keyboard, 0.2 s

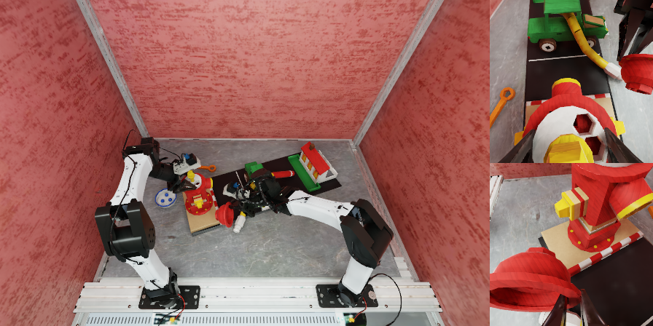R -40 754 403, -81 58 11, 13 0 99, 13. L -190 690 471, 68 71 19, 26 0 -96, 65. Camera 886, 1 78 63, 100 -1 0

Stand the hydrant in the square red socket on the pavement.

R> x13 L> a4 f8 s3 k1 j1 x41
